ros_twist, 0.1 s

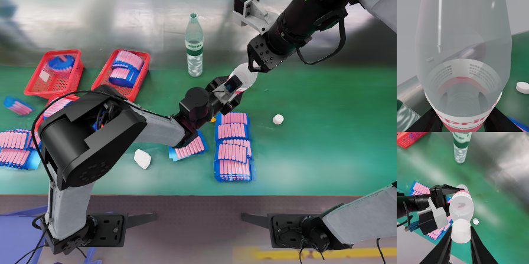R 369 -142 255, 34 13 -93, 61 -79 11, 30. L 414 -121 128, 70 -71 0, -67 -66 -34, 56. Camera 58 -6 553, 41 1 -91, 0 -100 -1

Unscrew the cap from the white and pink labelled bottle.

right_twist: {linear: {x: -0.018, y: -0.011, z: 0.065}, angular: {x: -0.04, y: -0.06, z: 0.25}}
right_gripper: {position: 0.000}
left_twist: {linear: {x: 0.000, y: 0.000, z: 0.000}, angular: {x: 0.00, y: 0.00, z: 0.00}}
left_gripper: {position: 0.016}
